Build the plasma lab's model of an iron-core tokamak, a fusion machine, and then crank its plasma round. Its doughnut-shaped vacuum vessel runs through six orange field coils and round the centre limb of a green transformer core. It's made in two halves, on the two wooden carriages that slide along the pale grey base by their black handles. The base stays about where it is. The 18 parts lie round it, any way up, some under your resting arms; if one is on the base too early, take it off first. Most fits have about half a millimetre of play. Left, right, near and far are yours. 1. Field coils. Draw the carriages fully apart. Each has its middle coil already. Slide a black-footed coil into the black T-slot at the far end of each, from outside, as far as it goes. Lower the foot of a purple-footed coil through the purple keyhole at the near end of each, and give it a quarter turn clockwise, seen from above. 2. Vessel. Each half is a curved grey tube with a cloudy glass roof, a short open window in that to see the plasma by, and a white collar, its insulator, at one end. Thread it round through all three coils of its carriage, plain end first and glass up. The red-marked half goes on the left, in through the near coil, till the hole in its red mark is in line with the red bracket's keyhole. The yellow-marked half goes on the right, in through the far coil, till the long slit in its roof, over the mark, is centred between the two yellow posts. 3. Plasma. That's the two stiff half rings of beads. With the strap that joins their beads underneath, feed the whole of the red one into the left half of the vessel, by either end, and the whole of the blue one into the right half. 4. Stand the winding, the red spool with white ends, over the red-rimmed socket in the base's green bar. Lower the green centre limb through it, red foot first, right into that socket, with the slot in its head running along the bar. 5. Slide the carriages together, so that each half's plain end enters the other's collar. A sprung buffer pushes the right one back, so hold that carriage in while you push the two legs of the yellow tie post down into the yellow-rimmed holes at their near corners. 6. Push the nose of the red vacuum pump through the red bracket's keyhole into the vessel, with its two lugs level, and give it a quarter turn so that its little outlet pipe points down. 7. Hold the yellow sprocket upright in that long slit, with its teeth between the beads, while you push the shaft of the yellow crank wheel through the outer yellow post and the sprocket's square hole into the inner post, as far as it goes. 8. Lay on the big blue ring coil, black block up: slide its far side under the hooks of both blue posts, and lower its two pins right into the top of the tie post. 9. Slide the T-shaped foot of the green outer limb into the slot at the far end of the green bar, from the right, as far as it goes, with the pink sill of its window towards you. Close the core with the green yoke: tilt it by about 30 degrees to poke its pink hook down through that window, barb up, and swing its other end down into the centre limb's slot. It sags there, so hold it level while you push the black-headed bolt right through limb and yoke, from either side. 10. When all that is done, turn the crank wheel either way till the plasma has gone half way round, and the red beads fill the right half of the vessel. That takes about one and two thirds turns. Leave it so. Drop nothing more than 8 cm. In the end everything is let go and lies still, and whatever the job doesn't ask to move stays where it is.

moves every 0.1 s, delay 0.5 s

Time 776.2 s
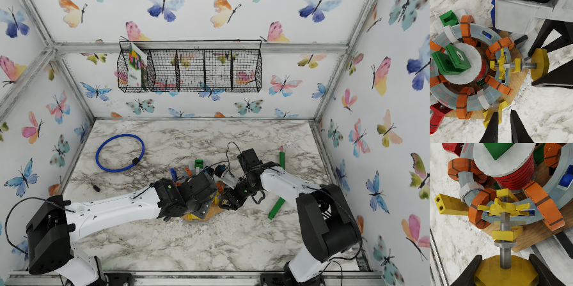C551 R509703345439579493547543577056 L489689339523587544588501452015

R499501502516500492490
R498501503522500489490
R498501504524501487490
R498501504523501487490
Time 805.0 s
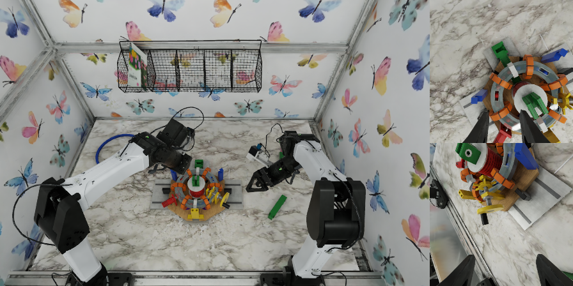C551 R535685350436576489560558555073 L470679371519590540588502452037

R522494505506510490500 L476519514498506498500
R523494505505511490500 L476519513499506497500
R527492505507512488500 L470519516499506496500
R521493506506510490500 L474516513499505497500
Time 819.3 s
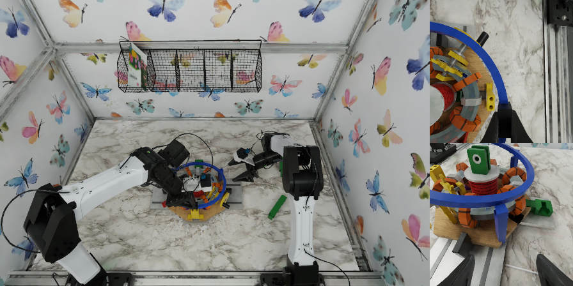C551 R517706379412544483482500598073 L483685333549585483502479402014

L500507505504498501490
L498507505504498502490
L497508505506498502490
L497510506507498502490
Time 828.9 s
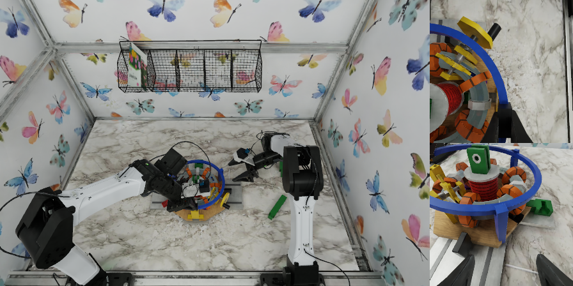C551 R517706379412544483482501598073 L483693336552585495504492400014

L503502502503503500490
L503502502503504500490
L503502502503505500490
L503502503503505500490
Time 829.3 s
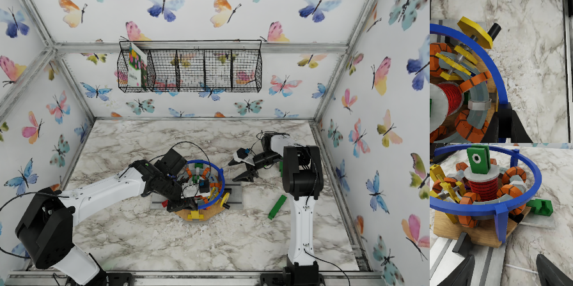C551 R517706379412544483482501598073 L483693336552585495504492400014

L503503503503504500490
L503503504503503500490
L502503504503503500490
L502503504503502500490
L502503504503502500490
L502503503503502500490
L502503503503502500490
L502503503503501500490
L502502503
L502501502
L501501502
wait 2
L501501500
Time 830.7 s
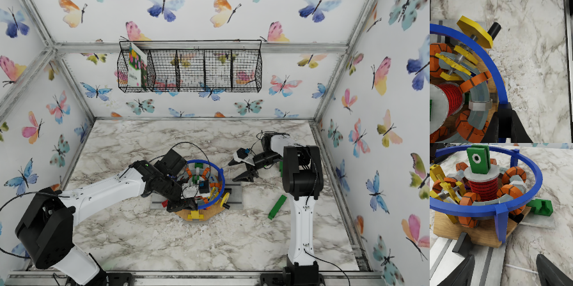C551 R517706379412544483482501598073 L483694336552585496502493400014

L501502500502500500490
L501502500
L501503499503500500490
L501503499503500500490
L501503499503500500490
L501502499503500500490
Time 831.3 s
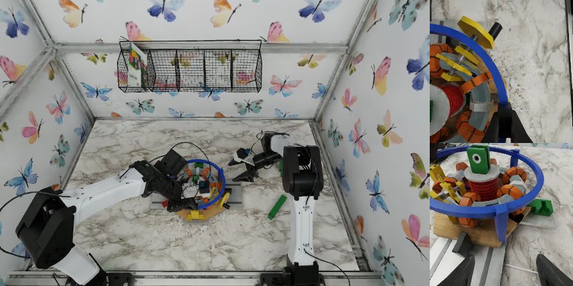C551 R517706379412544483482501598073 L483694337552585496502494400014

L501502499
L501502499503499500490
L501502499
L501502499
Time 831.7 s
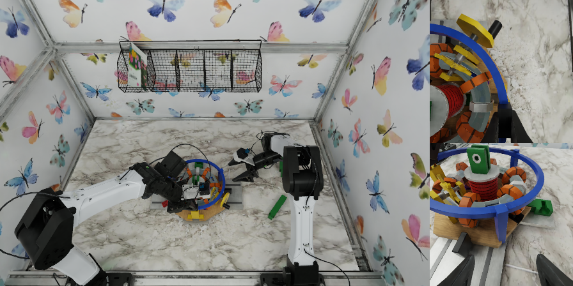C551 R517706379412544483482501598073 L483695337552585498502497400014

L501502499
L501502499
L501502499
L501502499
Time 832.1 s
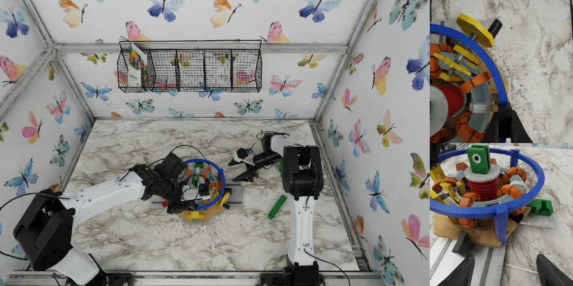C551 R517706379412544483482501598073 L483695337552585499502498400014

L501502499
L501502499
L501502499
L501501499
L501501499
L502501498
L502501498
L501502497
L501502497
L501503497503499501490
L502503498503499501490
L501504498503499501490
L501505498503500502490
L501505498503500502490
L501505498503500502490
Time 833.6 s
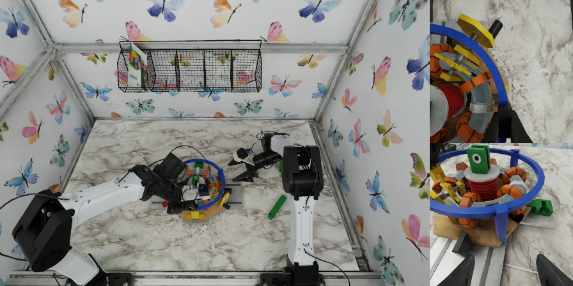C551 R517706379412544483482501598073 L483695337553585500502499400014

L501505498503500502490
L501505498503499502490
L501505499503499502490
L500505499503499502490
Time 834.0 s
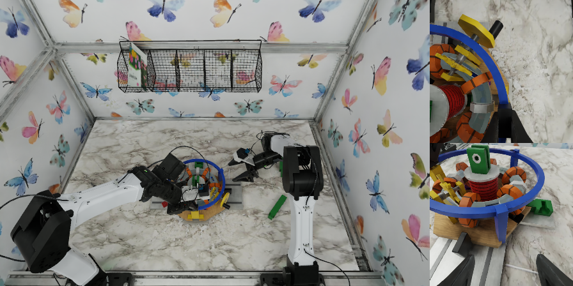C551 R517706379412544483482501598073 L483695337553585501503499400014

L500505499502499502490
L500505499502499502490
L500505499502500502490
L501505498502500502490
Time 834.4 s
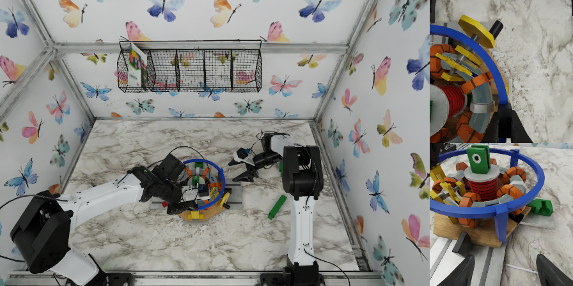C551 R517706379412544483482501598073 L483695337554584501503500400014

L501503498
L501502498502499501490
L501501498
L501499498500499501490
L501499498
L501498498
L501498497
L501498497
L501498497
L501498497
L501498497
L501498497
L501498497
L501498497
L501498497
L501498497
L501498497
L501498497
L501497498499499501490
L500496498
L500496498498499501490
L500495499
L500495499
L500495499
L500495499
L500495499
L500496499
L500496498
L500497499
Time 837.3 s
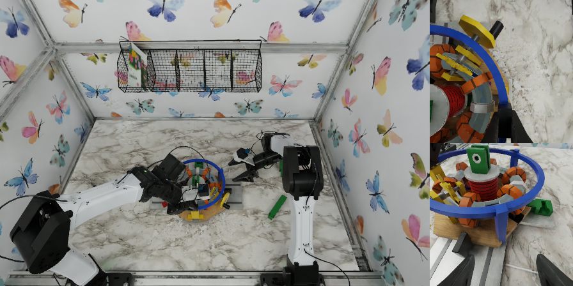C551 R517706379412544483482501598073 L483695337554584501503500400014

L500497499
L500497499
L500497499
L500498499
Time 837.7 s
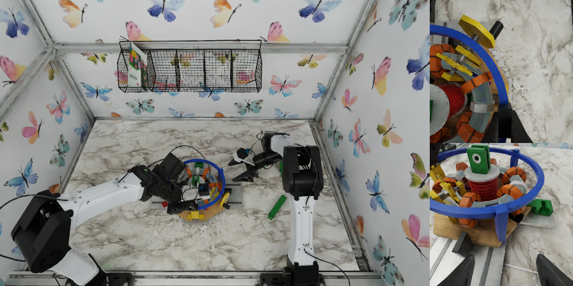C551 R517706379412544483482501598073 L483695337553585501503499400014

L500498499
hold
L501499499
L501500498
L501500498501501500490
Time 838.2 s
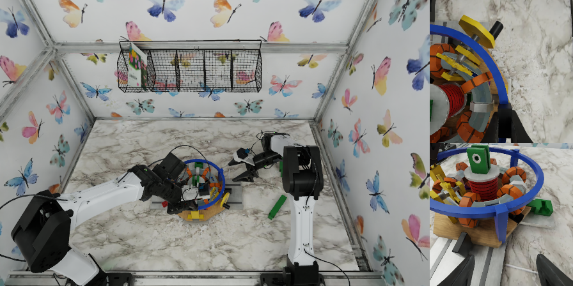C551 R517706379412544483482501598073 L483695337553585500504498400014

L501501498
L501501498
L501502498502501500490
L501502498
L501503498503501500490
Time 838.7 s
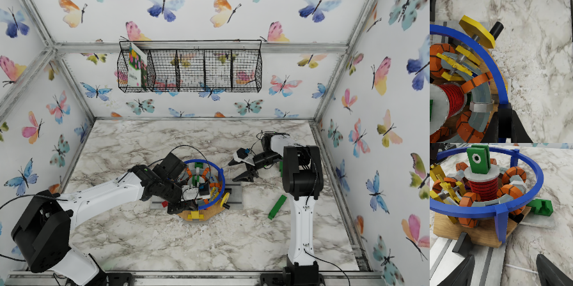C551 R517706379412544483482501598073 L483695337553585500504498400014

L501504498503502500490
L500504498504502500490
L500505498504502500490
L500506498505502500490
L500505498504502500490
L500504498504502500490
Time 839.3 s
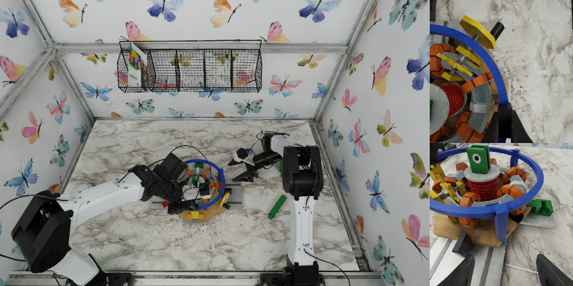C551 R517706379412544483482501598073 L483695337553585501505498400014

L500504499504502500490
L500504499504502500490
L500504499504502500490
L500504500503502500490
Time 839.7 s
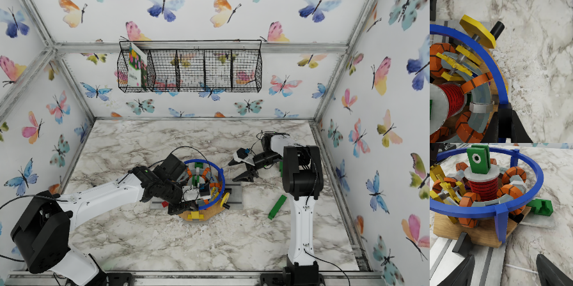C551 R517706379412544483482501598073 L483695336553585502506499400014

L500503501502502500490
L500503501
L501503500502502500490
L501503500502502500490
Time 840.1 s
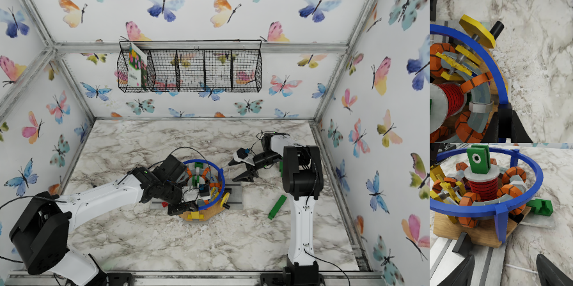C551 R517706379412544483482501598073 L483695336553585503506500400014

L500503501
L500503502
L500503501
L500501500
